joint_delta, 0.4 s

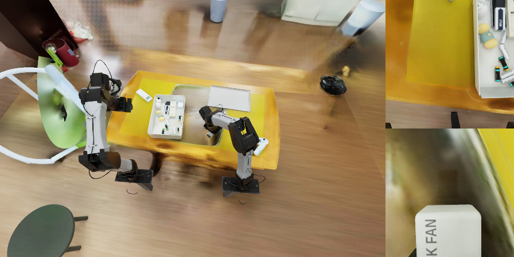R joints 33 114 72 -42 19 68, 344 -148 453, 27 -21 -94, -59 -81 2, 43. L joints 13 78 97 -84 7 11, 275 355 741, 44 -1 -90, 1 -100 2, 92. Camera -198 -32 1433, 48 2 -88, 8 -100 2

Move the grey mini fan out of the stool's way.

R492498499501493489494
